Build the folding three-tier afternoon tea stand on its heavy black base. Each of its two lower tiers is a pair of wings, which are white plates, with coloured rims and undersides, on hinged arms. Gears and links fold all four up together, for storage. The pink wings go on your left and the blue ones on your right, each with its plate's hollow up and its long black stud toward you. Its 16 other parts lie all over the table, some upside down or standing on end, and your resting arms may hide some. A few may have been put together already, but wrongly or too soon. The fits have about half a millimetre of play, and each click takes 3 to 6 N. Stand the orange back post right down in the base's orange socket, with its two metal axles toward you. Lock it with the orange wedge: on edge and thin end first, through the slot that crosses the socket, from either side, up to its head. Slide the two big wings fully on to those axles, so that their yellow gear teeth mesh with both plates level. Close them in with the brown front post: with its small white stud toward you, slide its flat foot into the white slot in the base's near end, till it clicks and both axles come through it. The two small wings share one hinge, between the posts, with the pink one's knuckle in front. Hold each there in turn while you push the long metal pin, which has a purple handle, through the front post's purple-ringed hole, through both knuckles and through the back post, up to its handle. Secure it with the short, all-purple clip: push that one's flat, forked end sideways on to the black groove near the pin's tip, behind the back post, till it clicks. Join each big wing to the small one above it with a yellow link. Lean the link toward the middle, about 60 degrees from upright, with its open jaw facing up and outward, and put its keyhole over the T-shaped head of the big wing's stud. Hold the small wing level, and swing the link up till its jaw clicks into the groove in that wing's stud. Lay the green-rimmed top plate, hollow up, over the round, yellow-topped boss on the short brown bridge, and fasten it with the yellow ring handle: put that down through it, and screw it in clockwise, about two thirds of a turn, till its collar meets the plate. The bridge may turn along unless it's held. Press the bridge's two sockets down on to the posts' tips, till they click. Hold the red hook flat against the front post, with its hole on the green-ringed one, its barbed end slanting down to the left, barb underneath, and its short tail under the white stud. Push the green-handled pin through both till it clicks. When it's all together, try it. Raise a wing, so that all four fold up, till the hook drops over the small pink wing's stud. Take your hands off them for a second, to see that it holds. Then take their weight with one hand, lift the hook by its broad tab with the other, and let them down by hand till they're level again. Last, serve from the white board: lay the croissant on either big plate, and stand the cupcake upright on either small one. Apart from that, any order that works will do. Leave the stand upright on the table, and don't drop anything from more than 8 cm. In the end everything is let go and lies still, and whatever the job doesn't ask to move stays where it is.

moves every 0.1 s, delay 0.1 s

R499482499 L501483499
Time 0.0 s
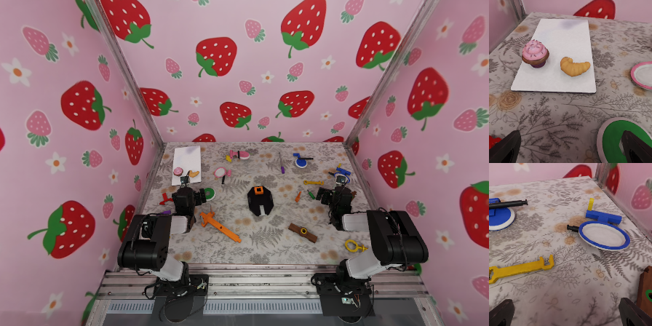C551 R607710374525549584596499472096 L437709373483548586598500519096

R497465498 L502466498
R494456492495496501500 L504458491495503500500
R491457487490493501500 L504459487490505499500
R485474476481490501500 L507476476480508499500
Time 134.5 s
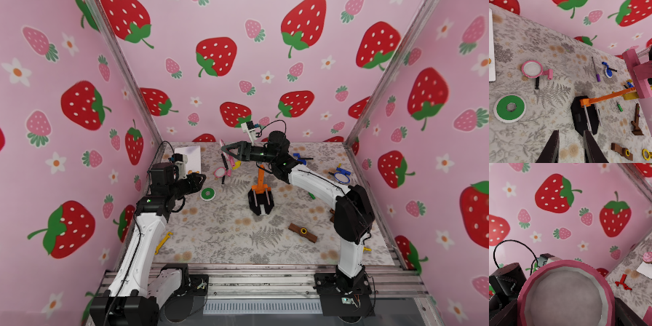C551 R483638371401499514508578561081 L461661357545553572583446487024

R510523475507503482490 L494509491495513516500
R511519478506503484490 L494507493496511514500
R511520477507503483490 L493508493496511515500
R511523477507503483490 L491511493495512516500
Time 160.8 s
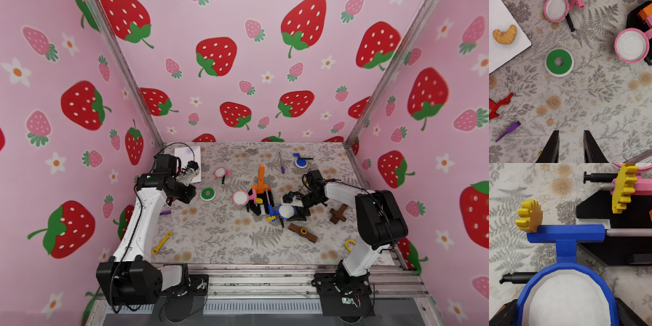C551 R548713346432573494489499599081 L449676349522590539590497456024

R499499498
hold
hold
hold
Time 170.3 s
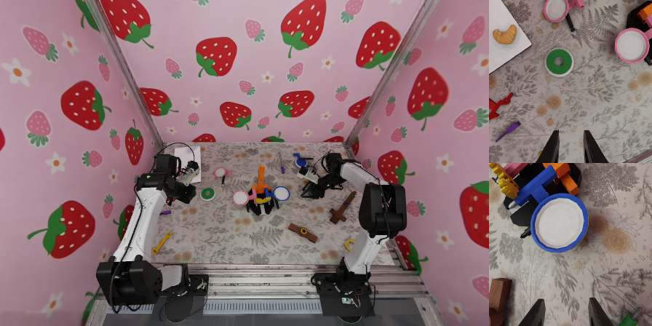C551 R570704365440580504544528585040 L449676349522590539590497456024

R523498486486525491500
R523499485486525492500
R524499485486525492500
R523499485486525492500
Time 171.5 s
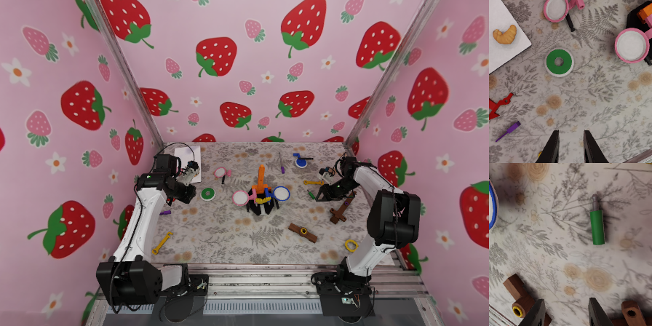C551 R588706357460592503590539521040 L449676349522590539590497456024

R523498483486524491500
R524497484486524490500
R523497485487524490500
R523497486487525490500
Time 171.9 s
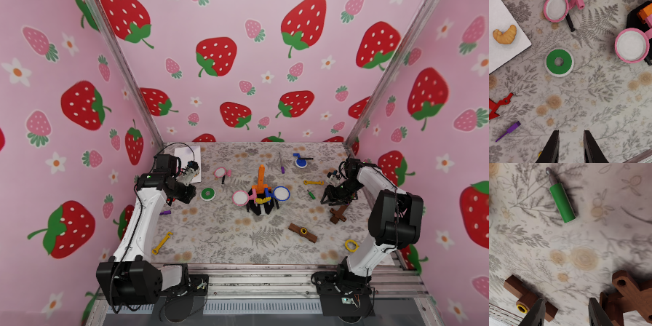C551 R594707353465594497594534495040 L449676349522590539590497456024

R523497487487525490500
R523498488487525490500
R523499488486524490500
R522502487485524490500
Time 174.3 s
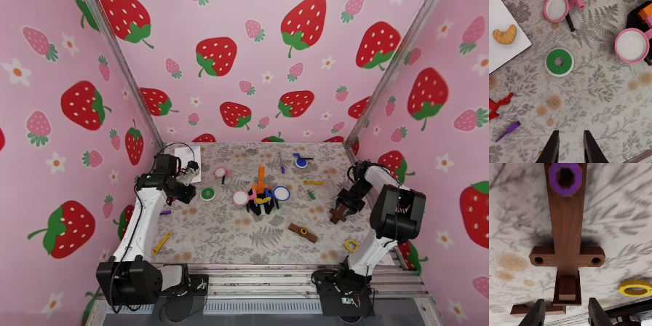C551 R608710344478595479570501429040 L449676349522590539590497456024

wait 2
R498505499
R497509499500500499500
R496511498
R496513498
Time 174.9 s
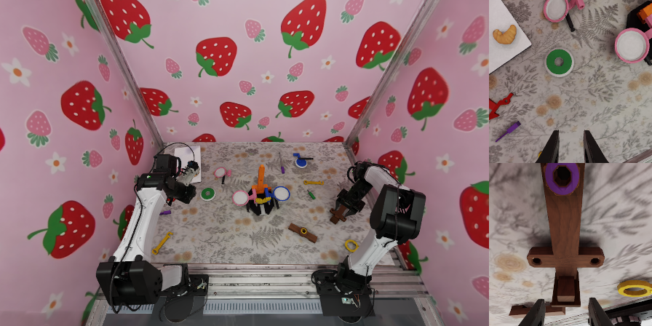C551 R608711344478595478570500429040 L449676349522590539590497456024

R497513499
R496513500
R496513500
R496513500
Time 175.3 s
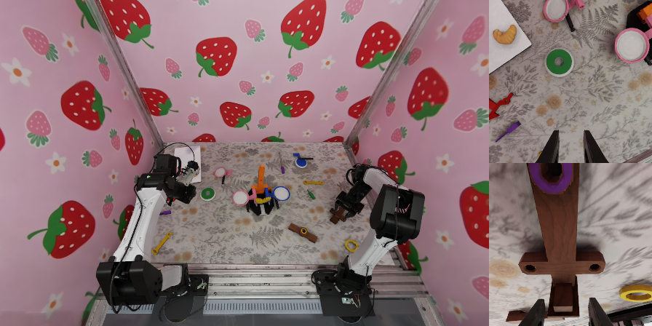C551 R608714343478595478570499428040 L449676349522590539590497456024

R496512500
R497510501
R497508501
R497506501
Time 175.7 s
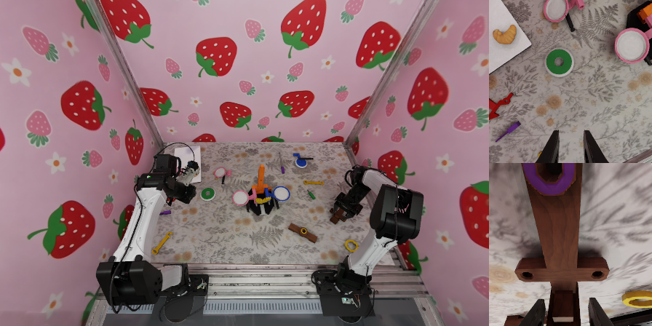C551 R608716342478595479570500428040 L449676349522590539590497456024

R497506500
R497506499
R497505499
R499503500
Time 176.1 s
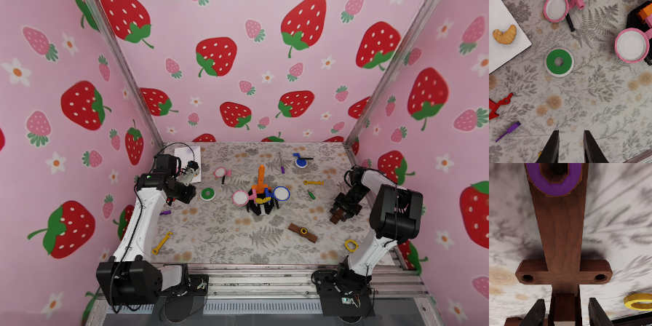C551 R607716342479595479570500429040 L449676349522590539590497456024

hold
hold
hold
R500501499499499500460
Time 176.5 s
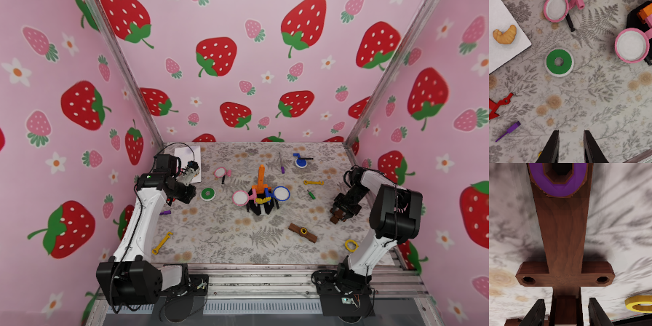C551 R607717343479596479570500429040 L449676349522590539590497456024

R499501499499499500460
R500500499500499500483
R500500499500499500484
R500500500500500500484
R500500499500500500484
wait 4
R499492499 L510495511498500495476
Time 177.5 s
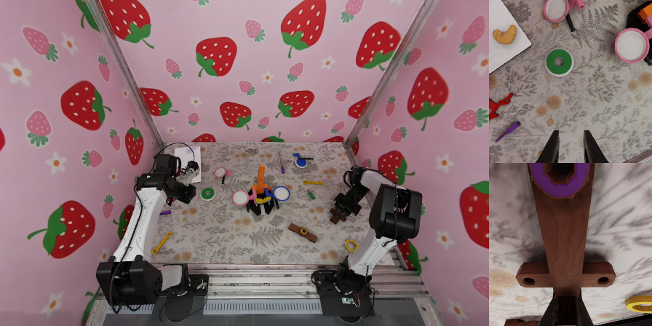C551 R607717343479595479570500429017 L449676349522590539590497456024

R499483499 L520491521496500490476
R498478499 L525488527495500487492
R490471499505497499490 L531489528494500484500
R483467500511495497490 L534492526492500482500
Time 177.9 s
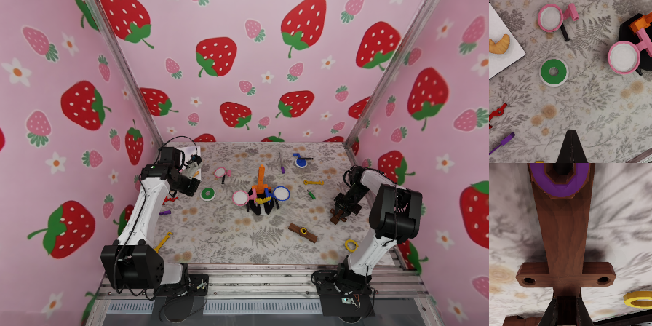C551 R607716342479595478571499429017 L454674356528589536589490455000

R481467500514495496490 L533494522492500483500
R477471497516495495490 L535498522490500482500
R476478498517496495490 L536500521489500481500
R478484500516496495490 L533500520490500483500
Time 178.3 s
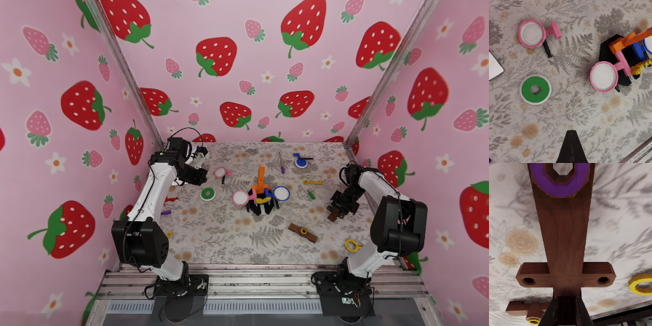C551 R600708341484598487576504435017 L463674364541586529586473456000

R477485504518496495490 L535504519489500483500
R477487507521497495490 L537505519488500482500
R480488508520497495490 L534504518489500483500
R479488509521497495490 L536507518488499483500
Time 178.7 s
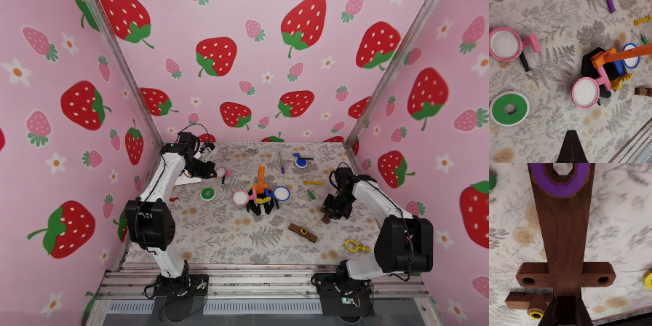C551 R591706338489599498582508443017 L472677372554582520581457459000

R478489512523497495490 L537508518487499483500
R480491511521498495490 L534506516489500484500
R478490511522498496490 L536509517488500484500
R477489514524498495490 L537511516486500483500
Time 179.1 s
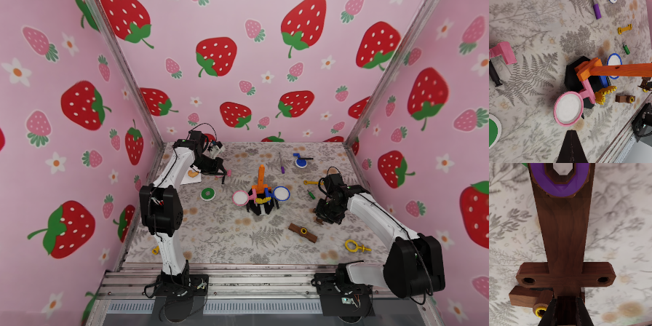C551 R583706336494599512586511451017 L482681378564576510574442466000

R479490514523498496490 L533508515488500485500
R477489515524498497490 L535512513486500484500
R476488517526499497490 L535514511485500484500
R479487517524500498490 L531511510487500486500
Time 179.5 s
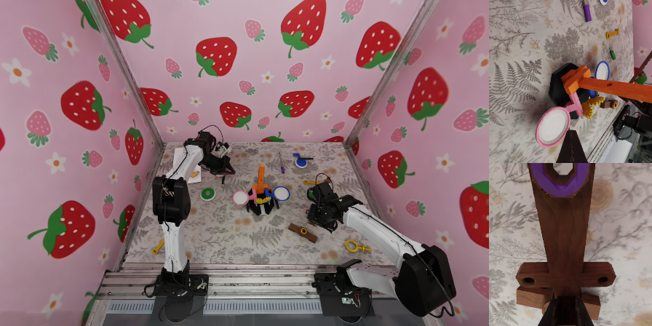C551 R575707334498597526591513460017 L491687383573568501566429474000

R476486517525499498490 L533516509486500486500
R475485518527500498490 L534518508484500485500
R477485517525500499490 L530515507486500486500
R476484517526500500490 L530521505485501486500
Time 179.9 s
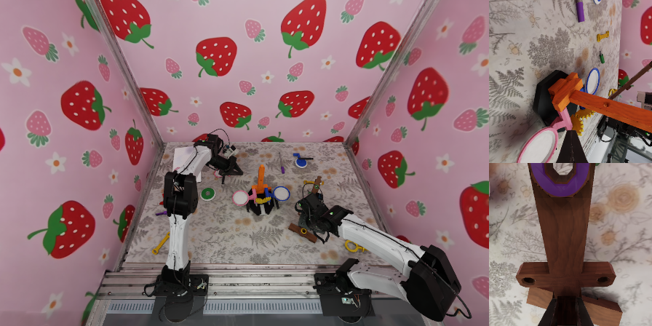C551 R567708333501592540595512471017 L500694386580559493558420484000

R475482518527500501490 L530523503484501486500
R475482517526500501490 L528520504485501487500
R470482516527499501490 L528524501484501487500
R467483516529499500490 L528526500484501487500
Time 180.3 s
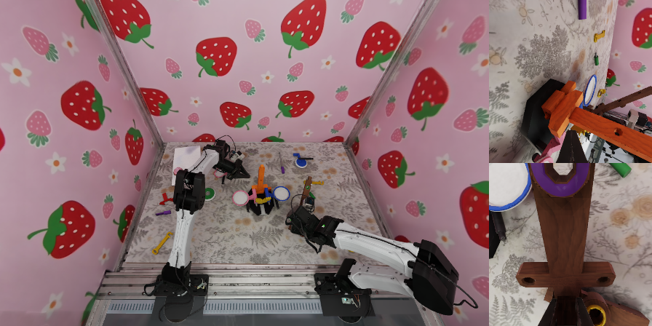C551 R559709332501584555597512481017 L508703388586549485549413495000

R462485513531497499490 L524523498485501488500
R460485513532497500490 L520520496487501490500
R460484514533497502490 L513509492491501492500
R458486513533497503490 L509500491495500494500
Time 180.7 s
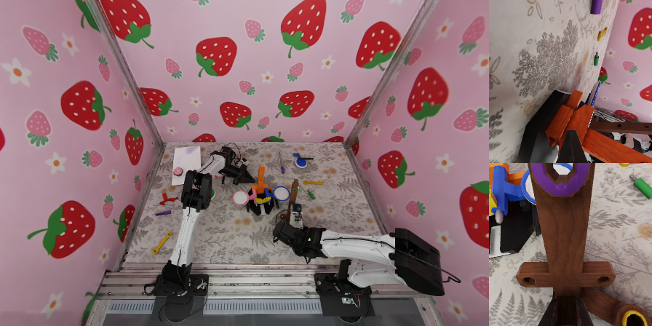C551 R548711331500570571600506494017 L515712387589540478543410506000

R458487511533496503490 L506497488496500495500
R456487511533496503490 L504494486497500496500
R459488510531496505490 L504484492500500496500
R463488510528497506490 L505478496502500496500
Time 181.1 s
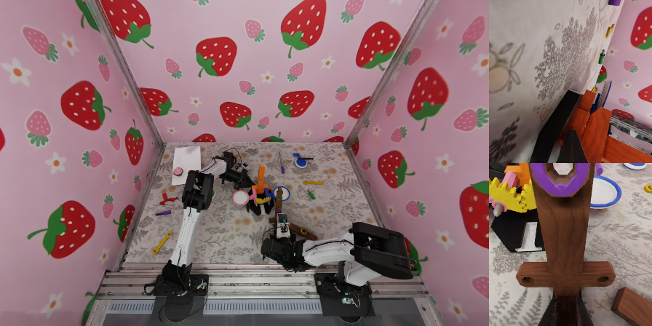C551 R537716331495552585600498507017 L515717384589538477541410510000

R469487509524498507490 L505480496500501496500
R475490510518499507490 L504483496499501496500
R480492511513499507490 L503485496499501496500
R484493510510499506490 L503485496499501497500
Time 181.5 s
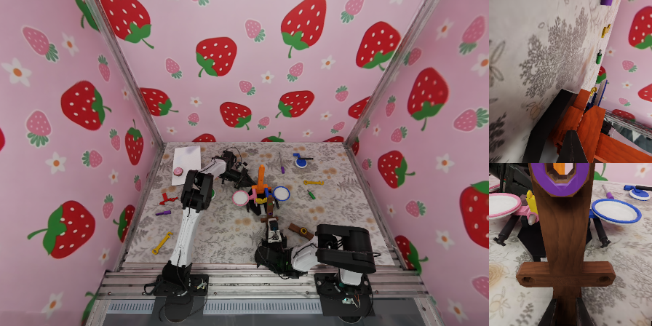C551 R529718333492533594599495510017 L516715384590538478541409509000

R488493511506499506490 L503485496499501497500
R491493511504499505490 L503486496499501497500
R493494512502499505490 L503490497
R494495512502499505490 L500496500
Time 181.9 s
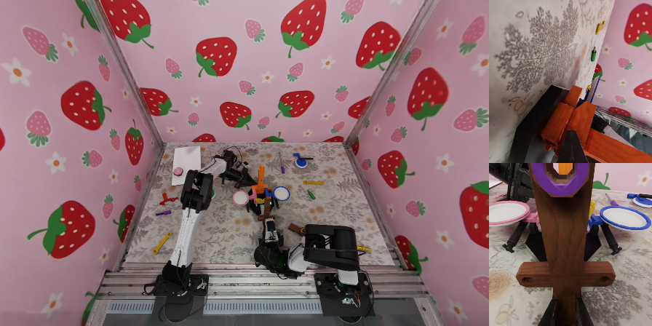C551 R526718335491528596599496511017 L517712383590535477538408510000

R494496512501499505490 L498502502
R495495510501499504490 L498503502
R495495507501499504490 L498503502
R495496505501499503490 L499503501
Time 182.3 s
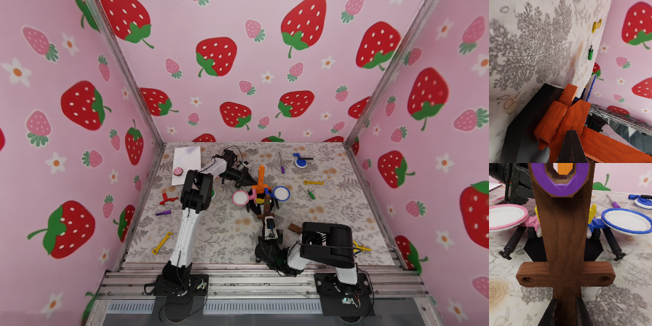C551 R526718337490527596599497511017 L517711383591535476538408509000

R496495504501500504490 L499503501
R496495504500500504490 L499503501
R496495504500500503490 L499503501
R496496503500500503490 L499503501
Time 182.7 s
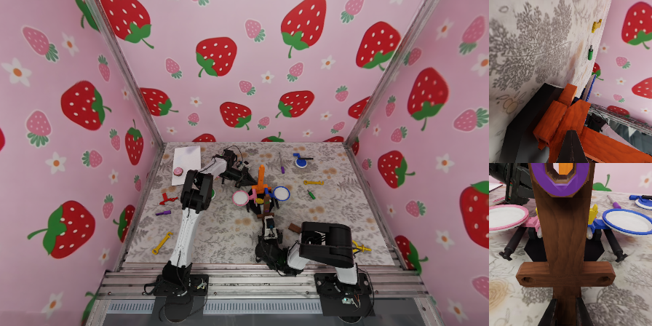C551 R526718338490527596599497511017 L517711383591535476538408509000

R496496503501500503490 L500503501
R497496502 L500503501
R497496501 L500503500
R498496501 L500503501
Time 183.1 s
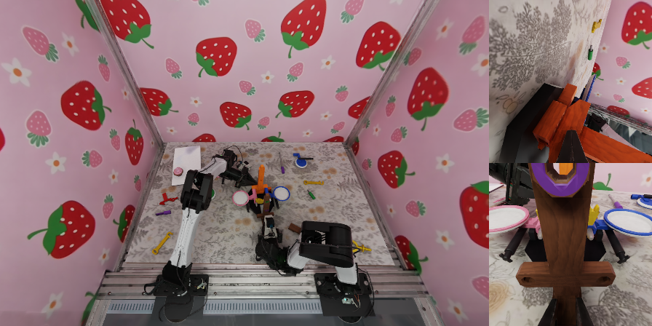C551 R525718338489527596599498512017 L517711383591535476538408509000

R499496501 L499503501
R499497501 L499503501
R500497500 L500503500
R500498500 L500503500
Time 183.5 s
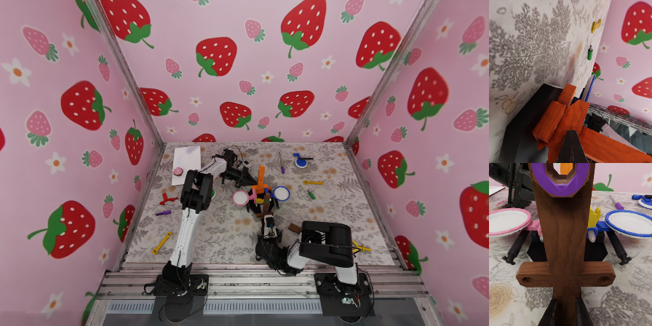C551 R525717338488527596599500512017 L517710383591535476538408509000

L500503500
L499503500
L500503500
R502500500 L500503500
R502500502 L500503500
R501500504 L500503500
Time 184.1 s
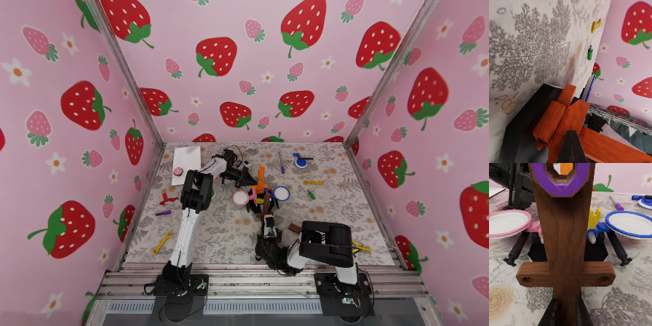C551 R525717339489526596599500512017 L517710383591535476538408509000

R500500505 L500503500
R500500506 L500503500
R499500504 L499503500
R499500502 L500502500
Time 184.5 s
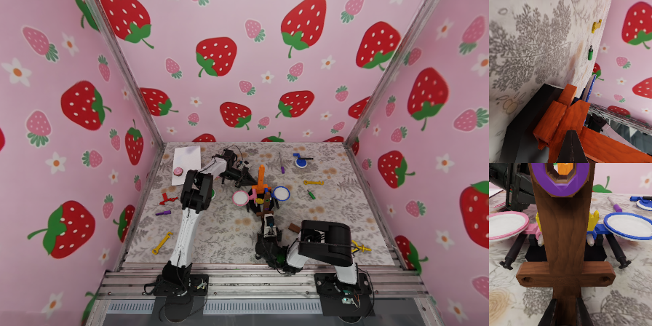C551 R525717340490526596599500511017 L517711383591535476538408509000

R498500501 L500502500
L500502500
hold
hold
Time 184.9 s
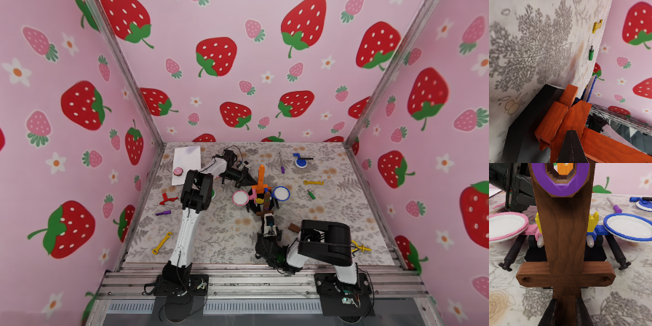C551 R525717340490526596599500510017 L517711383591535476538408509000

R498501502
R498501502
R498501504
R499501506
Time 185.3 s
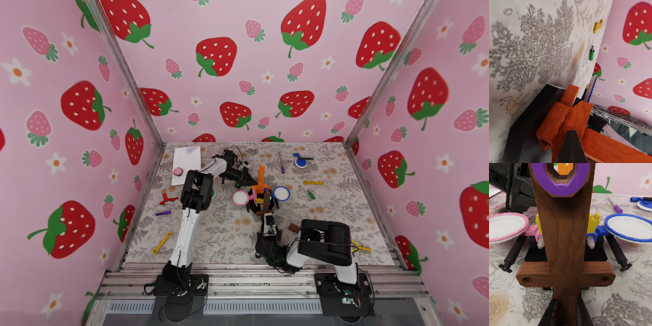C551 R525717341490526596599500511017 L517711383590535476538408509000

R499501505
R499500503
hold
hold
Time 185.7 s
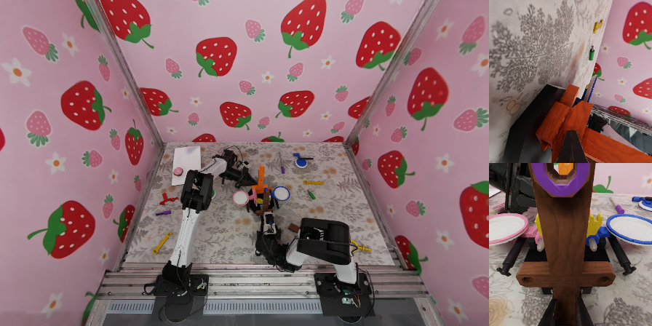C551 R524717342489526596599500511017 L517711383590535476538408509000

hold
R500500504
R499500508
R499500512
R498500514
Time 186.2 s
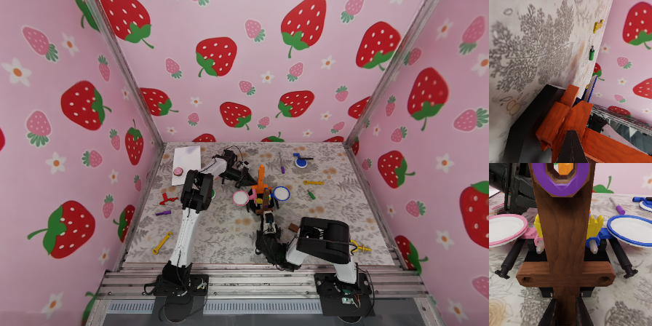C551 R524717343489526596599500511017 L517711383590535476538408509000

R498500515
R498500515
R499500511
R499500509
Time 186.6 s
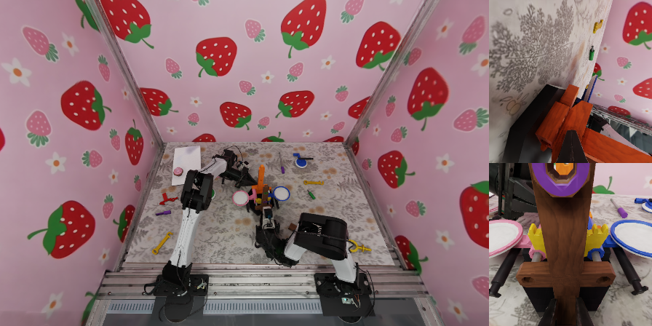C551 R524717348490526596599500511017 L517711383590535476538408509000

R499500508
R499500510
R499500508
R499500508
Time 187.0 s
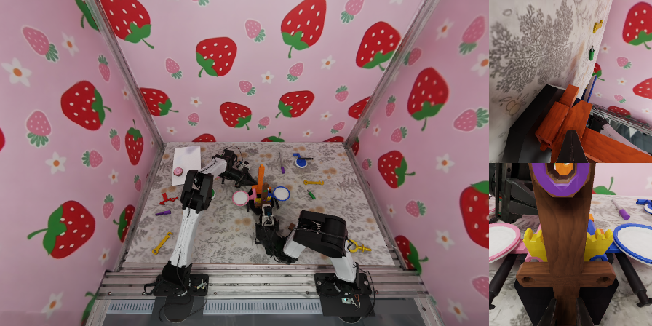C551 R523717351489526596599500511017 L517711383591535476538408509000

R499500508
R499500508
R499500505
R499500504
